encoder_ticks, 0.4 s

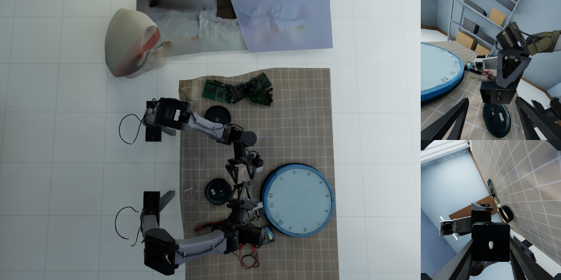R joints -1 111 81 -34 -69 49, 421 -76 178, 18 93 -32, -43 -22 -87, 56. L joints -15 118 70 32 67 -13, 431 -41 175, 13 -98 -13, -87 -17 47, 81. Camera 291 49 1027, 0 8 -100, 100 0 0
2038,3315,2974,1662,1268,2611,56,1881,3385,2846,2411,2808,1895,81

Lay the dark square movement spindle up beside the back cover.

2015,3347,3051,1464,1264,2392,40,2000,3284,2932,1884,2806,2319,82
